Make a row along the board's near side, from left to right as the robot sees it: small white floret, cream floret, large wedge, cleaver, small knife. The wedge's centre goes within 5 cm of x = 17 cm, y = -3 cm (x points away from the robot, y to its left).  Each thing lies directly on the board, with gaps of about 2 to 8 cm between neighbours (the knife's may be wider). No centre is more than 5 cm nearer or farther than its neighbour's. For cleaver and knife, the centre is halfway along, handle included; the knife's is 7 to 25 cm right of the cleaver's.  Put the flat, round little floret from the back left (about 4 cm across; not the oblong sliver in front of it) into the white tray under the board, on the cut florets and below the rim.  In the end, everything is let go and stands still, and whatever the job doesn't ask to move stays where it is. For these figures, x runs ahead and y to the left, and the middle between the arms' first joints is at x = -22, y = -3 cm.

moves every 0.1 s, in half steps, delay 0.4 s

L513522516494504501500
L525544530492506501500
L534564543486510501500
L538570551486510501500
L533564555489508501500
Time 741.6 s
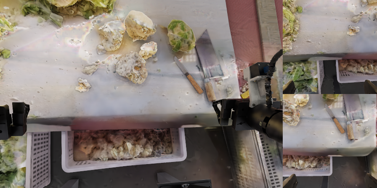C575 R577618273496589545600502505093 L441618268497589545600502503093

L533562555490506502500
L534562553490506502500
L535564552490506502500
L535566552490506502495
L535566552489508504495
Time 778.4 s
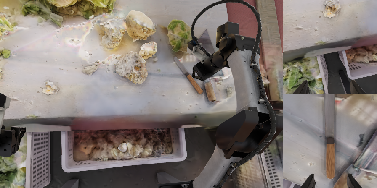C575 R584676314494600503583503556045 L432650258507593537599498487057

L497494503
hold
hold
hold
R500520500
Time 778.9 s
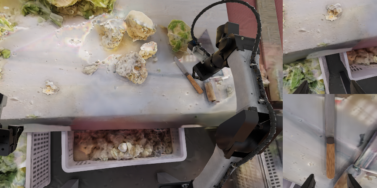C575 R584676314494600503583503556045 L431648259506592539599499488057

R501544498
R503564500
R503568505
R503560515507500498500
R501554518507500498500
R502548520
R503550515
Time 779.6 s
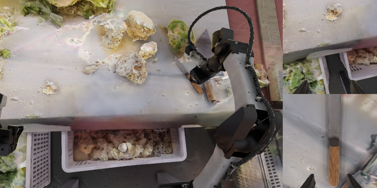C575 R584684312494600500583505556045 L431648259506592540599499488057

R501544508
R500540503
R501536498494500501494
R501532496494500501494
R501532496493500502488
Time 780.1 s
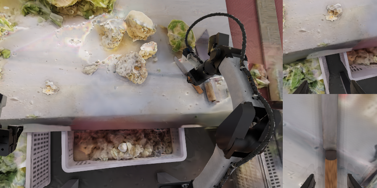C575 R584690314495600505583502556045 L431647259505592540599499488057

R499528494493500502488
R500516497494500501488
R498506499497500500488
R497506497497500500488
R497506495497500503488
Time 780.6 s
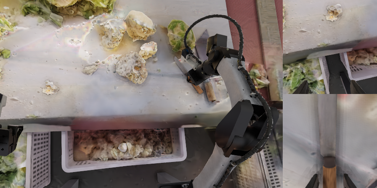C575 R584693314495600504583502556033 L431647259505592540599500488057

R497506495497500503490
R497506495497500503491
R497506495497500503494
R497506495497500503504
R498496490
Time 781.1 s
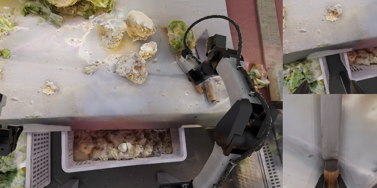C575 R584694315495600504583501556017 L431647259505592540599500488057

R500486487
R501474486
R501462486
R501462486
R502462488
R505464497
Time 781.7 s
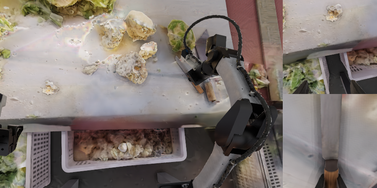C575 R584694315495600504583502556017 L431647259505592540599500488057

R508464499505500497500
R510464503507500495500
R510464503507500495500
R510464503507500495500
R511466506507500495500
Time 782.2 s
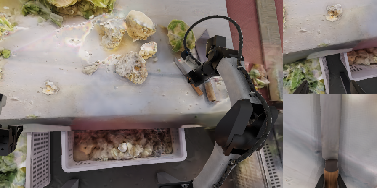C575 R583694312492600501582506556017 L431647259505592540599500488057

R510470510509500495500
R507478513508500496500
R504490511505500497500
R504498508
R501502508
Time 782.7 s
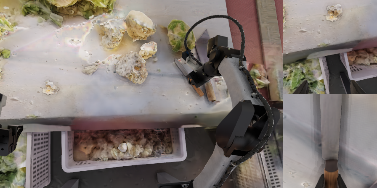C575 R584691311492600500582506556017 L431647259505591540599500488057

R501502508
R499502507
R499502507
R499502504
hold
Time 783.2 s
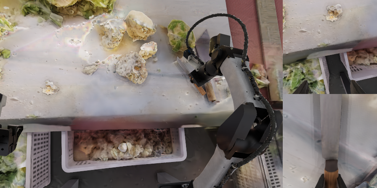C575 R584689311494600502582504556017 L431647259505591540599500488057

R498504499
R498506496
R497506497
R497506497
R493504492499510502500
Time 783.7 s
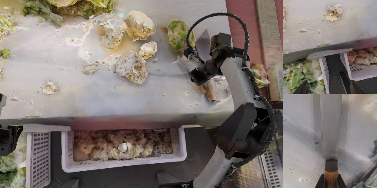C575 R585688313494600503582503557017 L431647259505591540599500488057

R490504487499520502500
R482504478499532502500
R478498470497542500500
R471486472501548498500
R469478478504550498500
R472480477506552499500
R475486477504554498500
R476490476503552500500
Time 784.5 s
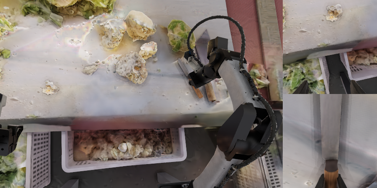C575 R583691309495600501590504544017 L431647259505591540599500488057

R476492478503548500500
R481502482503534500500
R487510487504522498500
R492514491503512497500
R494514495503508497500
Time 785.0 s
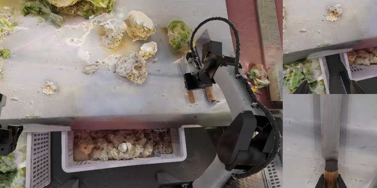C575 R578689304496600503599503516017 L431647259505591540599500488057

R494506498504504498500
R495510496
R497514495
R497516495
R495514496
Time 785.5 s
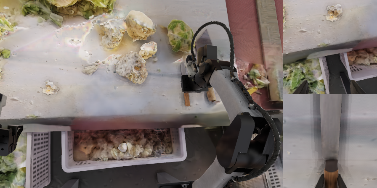C575 R576692302497600504600503505017 L431647259505591540599500488057

R497512495
R496510492
R496510492498502499525
R496510489497502497525
R496508489497502497516
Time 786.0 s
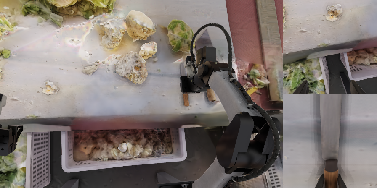C575 R576693303497600506600503505017 L431647259505591540599500488057

R498508490
R498508490
R498508490
R498508490
R498508490
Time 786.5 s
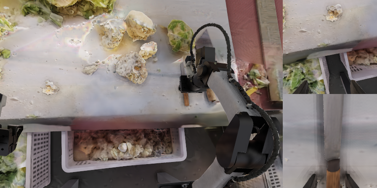C575 R576694303498600506600502504041 L431647259505591540599500488057

R498508490
R498506490
R498506490
R498506490
R498506490
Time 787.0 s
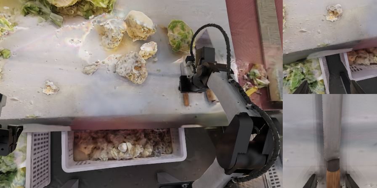C575 R576694303498600507600501503041 L431647259505591540599500488057

R499506492
R498506493
R498506493
R499506494
R499506494
R499506494
R499506494
R499506494
R499506494
R499506494
R499506494
R499476492499500502500
R500444490
R479416506507510508511
R461386535520520514511
R444384578533526516515
R434396598537526517509
R432418597535526518505
R452442572526522513500
R454452573524522514510
R450456581524524514509
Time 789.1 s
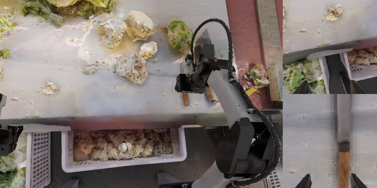C575 R570686302495600505600505497058 L431647259505591540599500488057

R439454595529524515505
R451458583526518513500
R449456585527520514510
R451454589529522515509
R446450595531524515505
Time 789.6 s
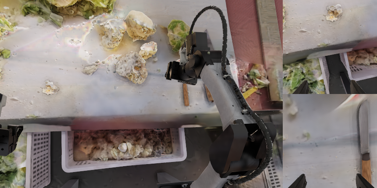C575 R559680312490598515598512485069 L431647259505591540599500488057

R450452588530518514500
R456458583528518513510
R467464579527516511509
R472468575527516511505
R476468571525514510500
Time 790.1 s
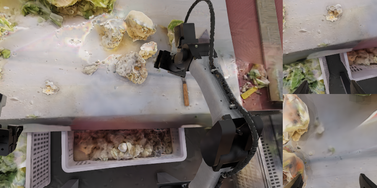C575 R549678321487597523595518476078 L431647259505591540599500488057

R479464568527512509500
R480462569527510509500
R483462566527508509500
R483462566525508507500
R482462563525508507500
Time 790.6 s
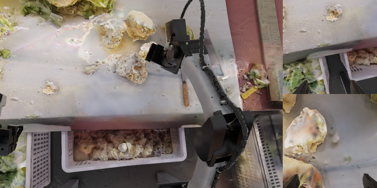C575 R543678326486595528592523469087 L431647259505591540599500488057

R484460561525506507500
R489460555525504505500
R494458552523504503500
R495458550523502503500
R497458549522502502500
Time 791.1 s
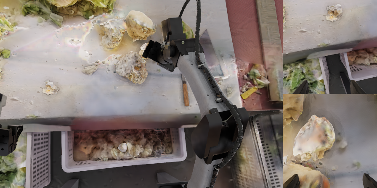C575 R540679330484594531590526466087 L431647259505591540599500488057

R497458549522502502500
R497464542519502502500
R501478527512502502500
R503494513
R503498505
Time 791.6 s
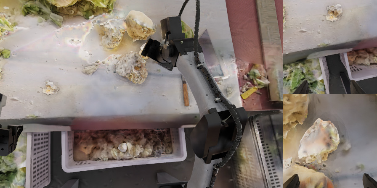C575 R539678332484593534590528466087 L431647259505591540599500488057

R504502501
R503502500
hold
hold
R500520510
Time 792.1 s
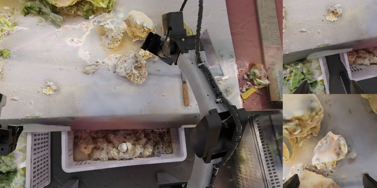C575 R538674337483590540589531468087 L431647259505591540599500488057

R496538520
R492556529
R490564531
R492554529
R493538528
R493524525
R492520522
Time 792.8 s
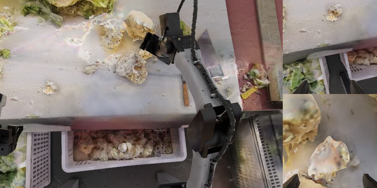C575 R538681340483590539589531467087 L431647259505591540599500488057

R494512513
R495506506
R496500502503500500495
R496498502503500500495
R497498500502500501490
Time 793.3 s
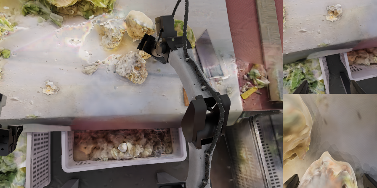C575 R537689344484590539589531467087 L431647259505591540599500488057

R497500497500500500490
R497502495500498500490
R497502495498498499490
R499502494497500500490
R503502493496500499490
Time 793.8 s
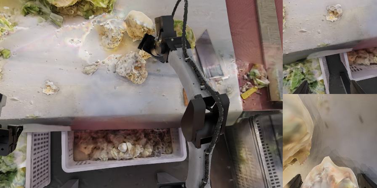C575 R537690345484590541589531467078 L431647259505591540599500488057

R505502491496500499490
R505502491496500499495
R505502491496500499495
R504490485496500499495
R504476480496500499505
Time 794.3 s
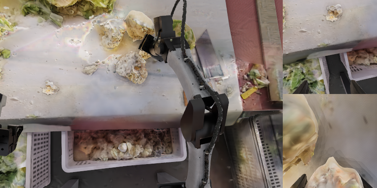C575 R536690346483589542589532468066 L431647259505591540599500488057

R502460478
R502444478
R502444488
R499444502507500501500
R497444513513500503500
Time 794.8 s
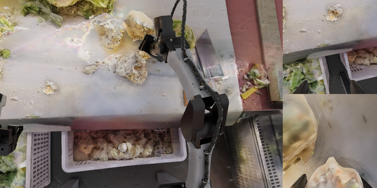C575 R536689344483590541589531467066 L431647259505591540599500488057

R496444520515500504500
R496444520516500503500
R495446522516500503500
R496450520515500504500
R496464517512500502500
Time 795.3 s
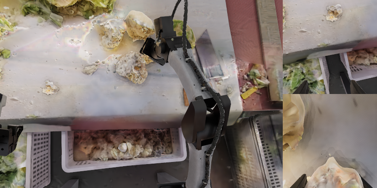C575 R537689340485593534590528465066 L431647259505591540599500488057

R496482515509500502500
R497496510
R498500509
R499502504
R500504503
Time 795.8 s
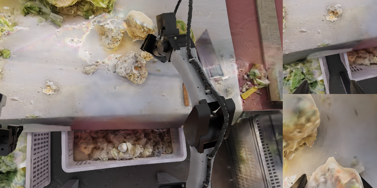C575 R537683341484591539589530467066 L431647259505591540599500488057

hold
R500504500
R500504500
R500504500
R500504500
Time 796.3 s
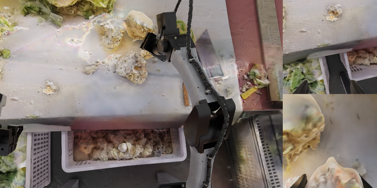C575 R537682343483590541589531467066 L431647259505591540599500488057

R500504500
R500504500
R501504498
R500506497
R500506497
R511482480497490500500
R522458464497482500500
R530424434497468500500
R538392415497460500500
R523378398502454501500
R502386386500450503500
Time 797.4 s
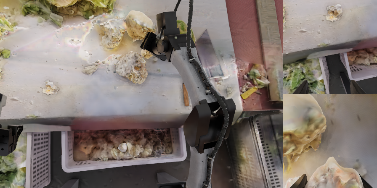C575 R537682342483590541590531469066 L431647259505591540599500488057

R474428379494452501500
R455462387492454501500
R445484394489458501500
R453498418489468501500
R448496427493470502500
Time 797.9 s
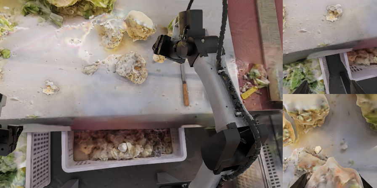C575 R543660329476588540594531488066 L431647259505591540599500488057

R444494426495470503500
R431492416495468503500
R443490433496474505500
R441498439496474505500
R436508443495474503500
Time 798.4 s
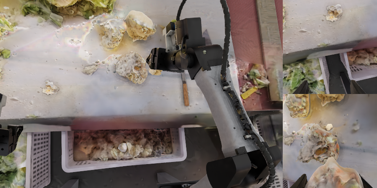C575 R535656315469590532595530507066 L431647259505591540599500488057

R424518438493470502500
R436512448496474502500
R435518460497474503500
R434524470497474503500
R420532474497472503500
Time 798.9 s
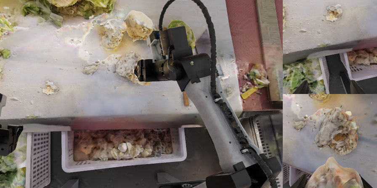C575 R524655306465590526593530521066 L431647259505591540599500488057

R434534477495476503500
R430546485495474503500
R428548496495474503500
R416550502497470503500
R430540500497476503500
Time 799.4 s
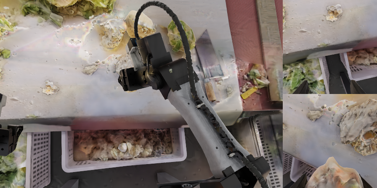C575 R510657300462590521589530535066 L431647259505591540599500488057

R428542493496474505500
R430542495496472505500
R417548497496470505500
R432544492495474503500
R432548486493472502500
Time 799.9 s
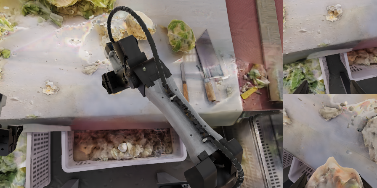C575 R498665300460590515583530547066 L431647259505591540599500488057

R430548487495472503500
R419552491493468502500
R440550482492474501500
R441554478490474500500
R449552474488474498500
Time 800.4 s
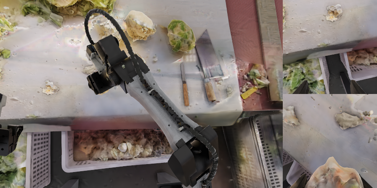C575 R485671301457590510576530558066 L431647259505591540599500488057

R441548483490474500500
R455546476488478498500
R474552469487484497500
R488554467485490496500
R491552472487492497500
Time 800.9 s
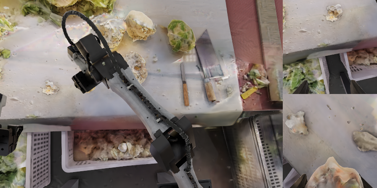C575 R472676304455589506567529569066 L431647259505591540599500488057

R490556477487494497500
R490554477488494498500
R491550480490494500500
R491546480492494501500
R494550479490494500500
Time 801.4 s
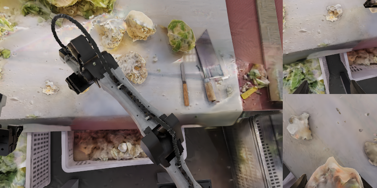C575 R467681303455589503563529572066 L431647259505591540599500488057

R496554476488494498500
R496548476488494498500
R497546475488494498500
R497544475488494498523
R499542473488494498523
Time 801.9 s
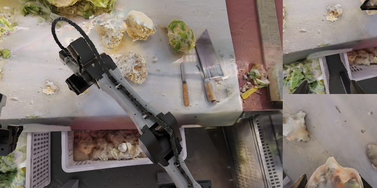C575 R466684303455589503563529572066 L431647259505591540599500488057

R499540473488494498514
R500540472487494497500
R499532476490494497500
R498526480491496498500
R500516484494498498500
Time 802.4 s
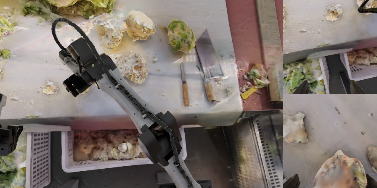C575 R466685304455589503563529572088 L431647259505591540599500488057

R502508491
hold
hold
hold
R517472501
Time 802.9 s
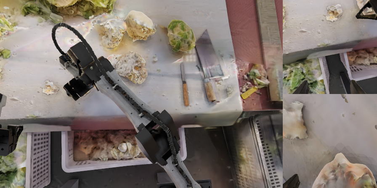C575 R466690300455589498561532572088 L431647259505591540599500488057

R531442500
R555406506509488502500
R571370511518474507500
R585366528527470511500
R589376539530468514500
R591406537530468511500
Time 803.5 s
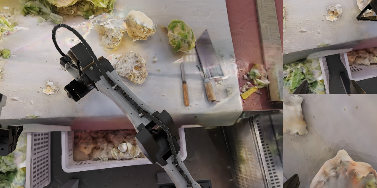C575 R467690299457590495560533573088 L431647259505591540599500488057

R561440523522474508500
R559448519521474506500
R564440523522472508500
R574426529525468510500
R560428525522476510500
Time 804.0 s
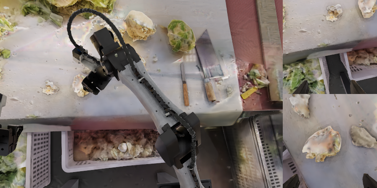C575 R482675304454588497547527584088 L431647259505591540599500488057

R564422529525476510500
R564418529527474511500
R573412531530468511500
R552416524525476510500
R561420526525476510500
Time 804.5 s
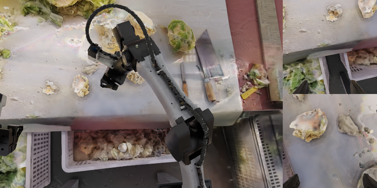C575 R495674308452588495533523591088 L431647259505591540599500488057

R566428523524474509500
R577428526525468510500
R557444518519476508500
R564476516516476505500
R569502510512472504500
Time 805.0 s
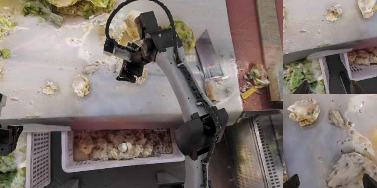C575 R506667314449586497519514597088 L431647259505591540599500488057

R579506517513468506500
R582514523518468507500
R586524521519468508500
R574530511518468507500
R547524505513474506500
